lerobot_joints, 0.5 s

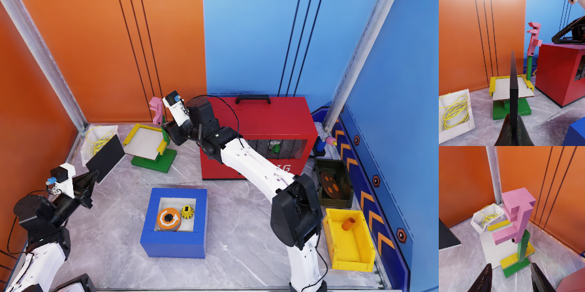R joints 38 114 106 -12 -10 -3, 457 91 302, 62 70 -36, 74 -67 -1, 44. L joints 26 57 17 41 51 0, 309 309 237, 90 -43 1, -43 -90 -2, 6. Camera -127 -58 873, 65 -1 -76, -1 -100 0
{"right_j1.pos": 38.5, "right_j2.pos": 114.4, "right_j3.pos": 105.8, "right_j4.pos": -11.9, "right_j5.pos": -9.6, "right_j6.pos": -2.7, "right_grip.pos": 46, "left_j1.pos": 26.4, "left_j2.pos": 56.7, "left_j3.pos": 17.0, "left_j4.pos": 40.9, "left_j5.pos": 51.4, "left_j6.pos": -0.1, "left_grip.pos": 6}

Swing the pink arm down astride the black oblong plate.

{"right_j1.pos": 39.0, "right_j2.pos": 117.8, "right_j3.pos": 107.7, "right_j4.pos": -9.7, "right_j5.pos": -8.8, "right_j6.pos": -2.5, "right_grip.pos": 46, "left_j1.pos": 26.4, "left_j2.pos": 56.7, "left_j3.pos": 17.0, "left_j4.pos": 40.9, "left_j5.pos": 51.5, "left_j6.pos": -0.1, "left_grip.pos": 0}
